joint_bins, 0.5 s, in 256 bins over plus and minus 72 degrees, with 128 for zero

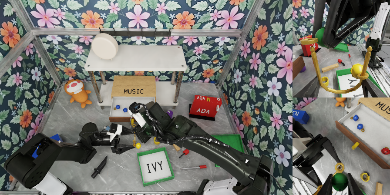R joints 52 76 73 -43 1 7, 233 -13 250, 43 54 -72, 73 -68 -7, 25. L joints -30 91 23 69 60 -1, 215 11 184, 0 -100 0, -100 0 0, 68. Camera -130 -44 883, 64 -1 -76, 0 -100 1

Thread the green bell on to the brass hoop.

128 128 124 132 128 128 39 128 128 129 128 129 128 155
